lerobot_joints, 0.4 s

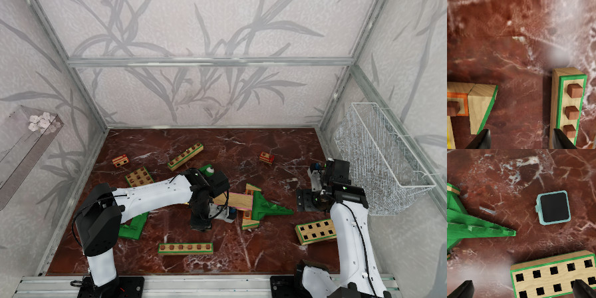R joints -14 59 52 -59 -5 -13, 230 -347 171, 42 0 -91, 0 -100 0, 82. L joints -55 108 82 -64 4 38, 190 12 89, -6 -5 -100, -100 5 6, 52. Camera -130 -57 876, 64 0 -77, 0 -100 -1
{"right_j1.pos": -14.2, "right_j2.pos": 59.1, "right_j3.pos": 52.1, "right_j4.pos": -59.0, "right_j5.pos": -5.3, "right_j6.pos": -12.8, "right_grip.pos": 88, "left_j1.pos": -54.7, "left_j2.pos": 107.8, "left_j3.pos": 81.9, "left_j4.pos": -63.7, "left_j5.pos": 4.5, "left_j6.pos": 37.7, "left_grip.pos": 56}

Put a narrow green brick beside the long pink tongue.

{"right_j1.pos": -14.2, "right_j2.pos": 59.1, "right_j3.pos": 52.1, "right_j4.pos": -59.0, "right_j5.pos": -5.3, "right_j6.pos": -12.8, "right_grip.pos": 88, "left_j1.pos": -58.3, "left_j2.pos": 96.9, "left_j3.pos": 70.3, "left_j4.pos": -63.3, "left_j5.pos": 0.9, "left_j6.pos": 32.2, "left_grip.pos": 55}
